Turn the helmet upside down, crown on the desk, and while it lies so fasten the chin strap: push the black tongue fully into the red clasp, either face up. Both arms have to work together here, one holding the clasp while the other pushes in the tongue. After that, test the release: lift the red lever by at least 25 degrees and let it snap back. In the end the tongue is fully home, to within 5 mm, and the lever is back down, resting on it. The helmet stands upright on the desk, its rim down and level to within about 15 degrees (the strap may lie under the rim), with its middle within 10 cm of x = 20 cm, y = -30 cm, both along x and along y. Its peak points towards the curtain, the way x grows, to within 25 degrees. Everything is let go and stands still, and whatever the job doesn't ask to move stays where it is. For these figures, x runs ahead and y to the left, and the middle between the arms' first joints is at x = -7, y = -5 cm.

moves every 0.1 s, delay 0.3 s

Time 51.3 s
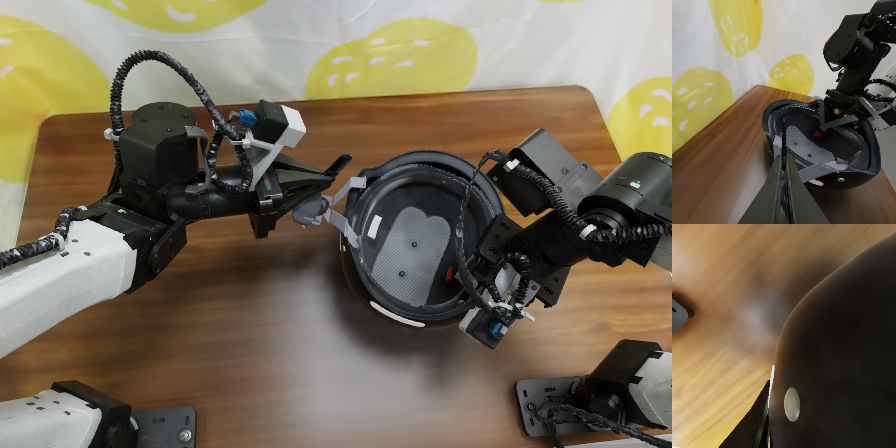C565 R550645292478598502419480555026 L502623318593522529532487406005

R503500501 L502476504513501494495
R503500501 L502478503512501495495
R503500501 L502480503510501495495
R503500501 L502483502509501496495
R502500500 L502485502507501497495
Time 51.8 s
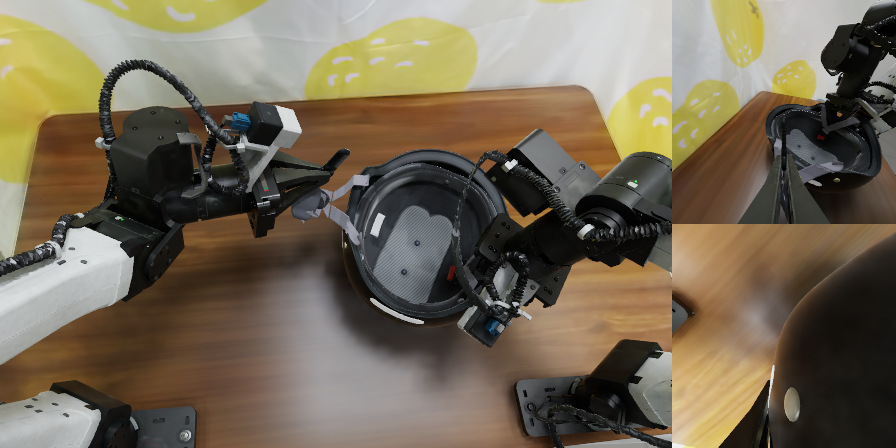C565 R550646292479598503420481557026 L501621318593518532534493406005

R502500499 L501489501506501497495
L501492501504501498495
R501500498 L501494501503500499495
R501500498 L500497501
R501500498
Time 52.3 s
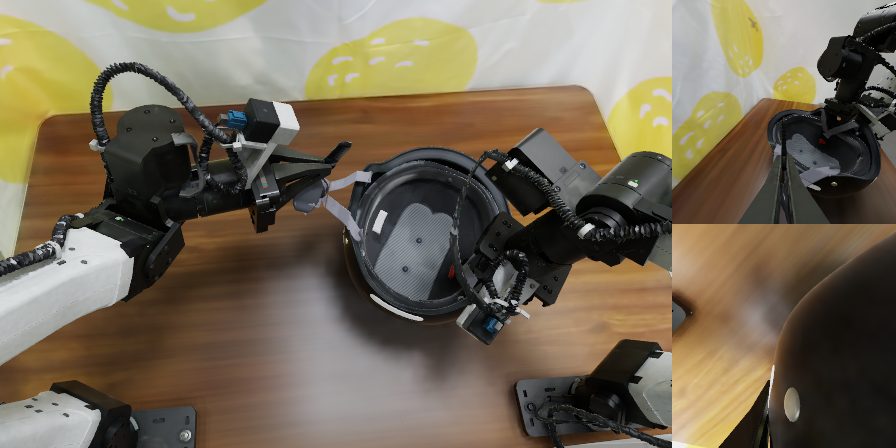C565 R550646293480598504421481558026 L502617319594513532533499406005

R501500498
R501500498
R501500498
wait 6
L500501502
hold
R500500499500499500515
R500500499500500500515
R500500499500500500513
R500502499
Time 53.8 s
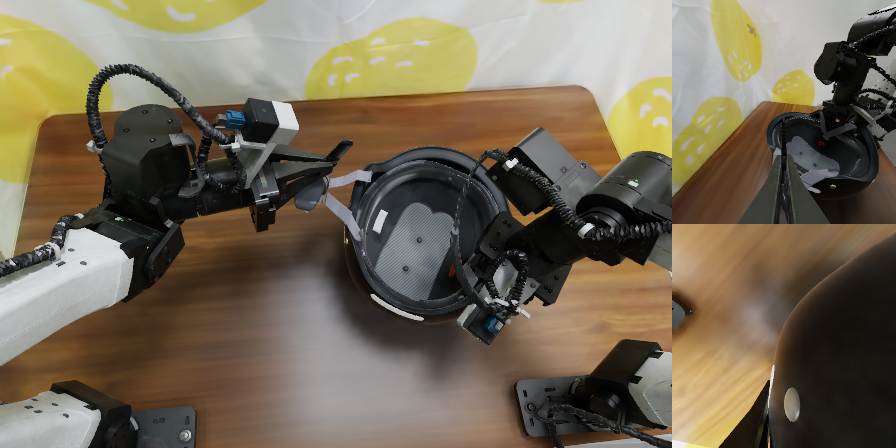C565 R550646293480598504421481558026 L502616318594512532532500405005

R500502499
R500502499
R501496498499500500518
R502490498500500500518
R504476498500500500512
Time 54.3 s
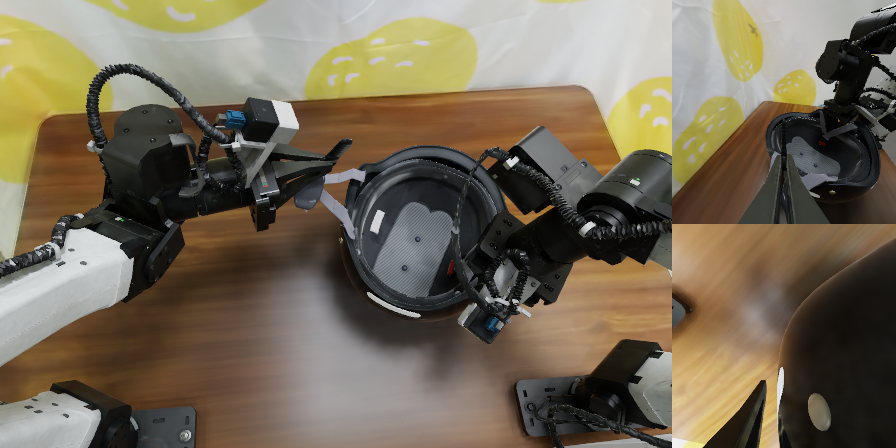C565 R551645293480598505420481557039 L502616319594512533533500406005

R507463497
R511454495499501499500
R514453491497502498500
R513463489495510496500
R510473489493518494500
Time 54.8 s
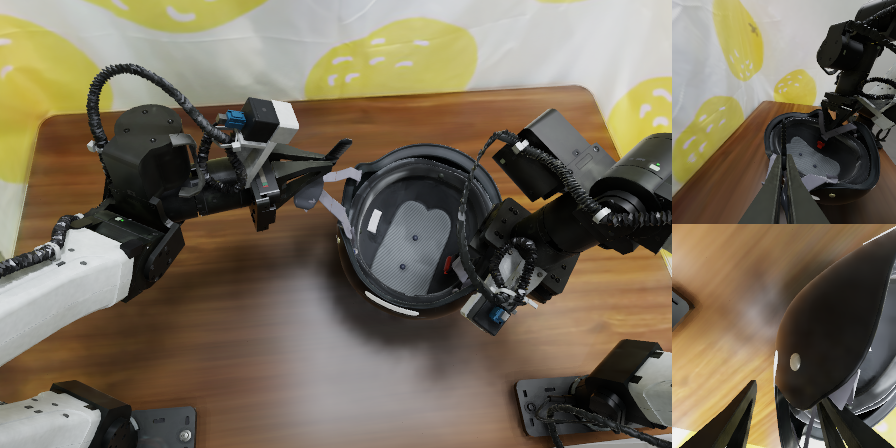C565 R550638295479597507421479557059 L502616319594512533533500406005

R505484491491530492500
R499491495489539491500
R496495498489545490494
R495495500490549490494
R495498501491551490494
